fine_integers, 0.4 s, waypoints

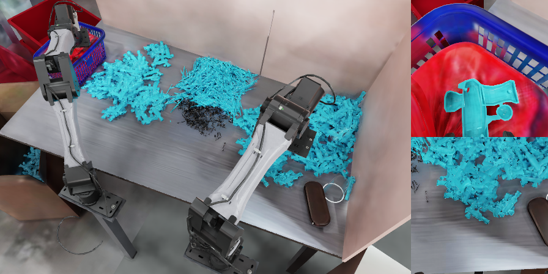R 274 -270 309, 46 3 -89, 0 -100 -3, 92. L 510 621 133, 57 44 -70, 60 -80 -1, 38. Camera -234 -290 1001, 51 24 -83, 42 -91 0
27384,-26959,30874,-30264,23,-7380,9200,51017,62137,13304,-25441,-8404,-10693,3750

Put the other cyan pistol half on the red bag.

27378,-26946,30883,-30257,24,-7382,9200,50737,62234,13964,-25485,-8460,-10828,3830
